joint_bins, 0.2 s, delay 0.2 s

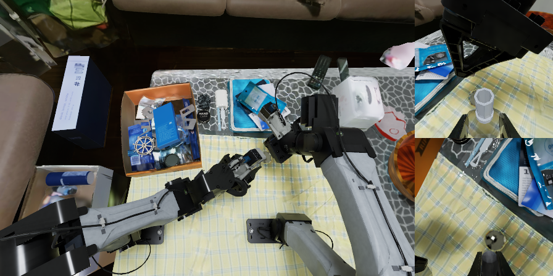R joints -2 66 53 -57 -17 -34, 247 -191 139, 33 28 -90, 57 -82 -4, 15. L joints -65 83 31 30 -4 -5, 184 -140 136, 45 -81 -37, -86 -50 5, 33. Camera 51 -5 698, 36 -1 -93, -1 -100 0

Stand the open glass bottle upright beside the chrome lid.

128 135 111 150 127 127 0 128 160 121 167 129 128 0
